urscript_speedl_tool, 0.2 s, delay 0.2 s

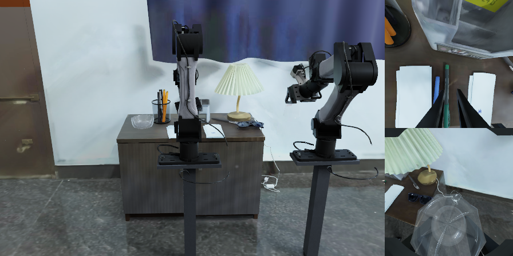R 410 378 1329, -25 59 77, 96 1 30, 60. L -11 474 1367, 11 89 44, 97 -19 16, 23. Camera 691, 0 35 94, 100 1 0

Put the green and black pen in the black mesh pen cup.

speedl(in_tool([0.000, 0.000, 0.000, 0.00, 0.00, 0.00]), a=5) # right
rq_move(119) # right
speedl(in_tool([-0.015, 0.000, 0.026, 0.09, -0.02, 0.06]), a=5) # left
rq_move(190) # left
